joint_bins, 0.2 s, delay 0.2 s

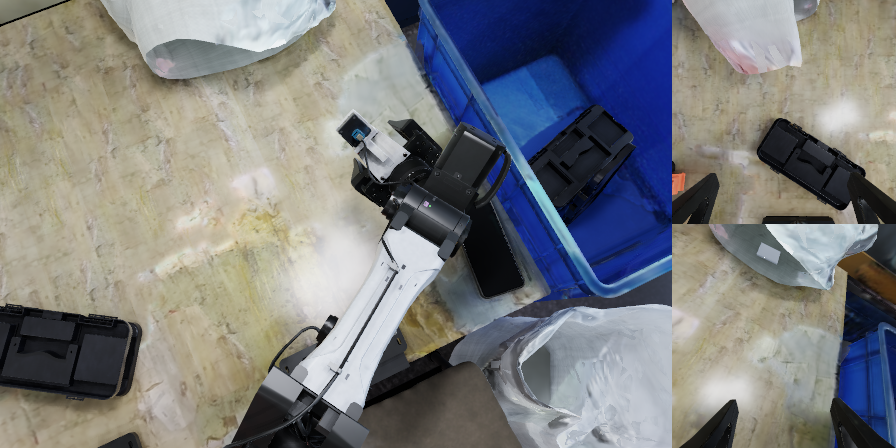R joints -58 63 47 -39 -43 -72, 240 -383 188, 81 1 -59, 29 -88 37, 69. L joints 12 76 97 -85 6 10, 268 261 309, 46 0 -89, 0 -100 0, 95. Camera -5 -204 858, 24 -11 -96, -42 -91 0

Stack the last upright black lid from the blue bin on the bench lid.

118 148 147 130 140 145 188 128 128 128 128 128 128 255
